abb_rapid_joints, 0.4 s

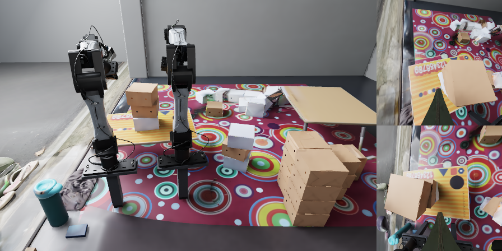R joints -3 81 90 -73 -11 6, 317 -131 470, 45 17 -88, -6 -97 -22, 0. L joints 8 79 78 -49 27 14, 364 123 468, 63 -36 -68, -34 -92 18, 0. Camera -765 -50 822, 86 -14 -50, -16 -99 0
T_ROB_R: MoveAbsJ [-3.3,80.5,89.9,-72.7,-11.0,5.9], vmax, fine, tool0;
T_ROB_R: g_MoveTo 0.0;
T_ROB_L: MoveAbsJ [8.4,78.6,77.6,-49.2,26.9,14.1], vmax, fine, tool0;
T_ROB_L: g_MoveTo 0.0;

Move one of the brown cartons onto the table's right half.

T_ROB_R: MoveAbsJ [1.1,79.3,83.8,-66.2,-14.0,14.7], vmax, fine, tool0;
T_ROB_L: MoveAbsJ [8.7,78.9,70.4,-40.3,38.2,18.2], vmax, fine, tool0;
